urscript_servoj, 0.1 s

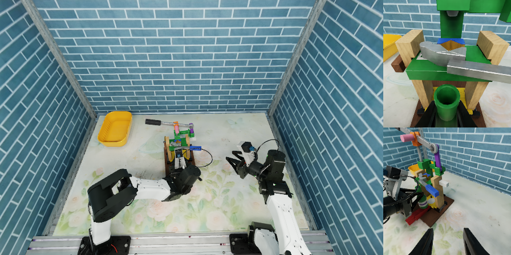R joints -10 51 32 -6 -52 -20, 285 -220 227, 68 68 -27, 70 -71 -1, 39. L joints -60 112 58 21 -65 -32, 348 8 122, 96 15 -24, 16 -99 2, 26. Camera -126 -45 914, 64 -1 -77, -2 -100 0
servoj([-0.1677, 0.8860, 0.5577, -0.1113, -0.9068, -0.3466]) # right
rq_move(148) # right
servoj([-1.0428, 1.9558, 1.0037, 0.3679, -1.1311, -0.5567]) # left
rq_move(182) # left

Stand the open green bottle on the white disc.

rq_move(145) # right
servoj([-1.0431, 1.9542, 1.0031, 0.3706, -1.1127, -0.5553]) # left
rq_move(255) # left
